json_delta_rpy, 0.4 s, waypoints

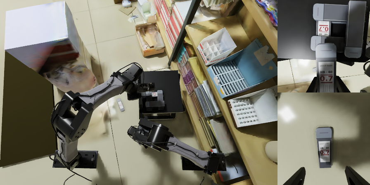R 113 -30 60, -1 -1 -100, -73 -68 1, 69. L 340 9 359, 5 -36 -93, -99 -12 -1, 31. Camera 72 8 1158, 33 0 -94, 2 -100 0

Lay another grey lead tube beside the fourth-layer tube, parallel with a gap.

{"right": {"grip": 0.76}, "left": {"position": {"x": 11.1, "y": -51.7, "z": 4.5}, "rotation": {"roll": 4.1, "pitch": 0.9, "yaw": -2.2}, "grip": 0.00}}
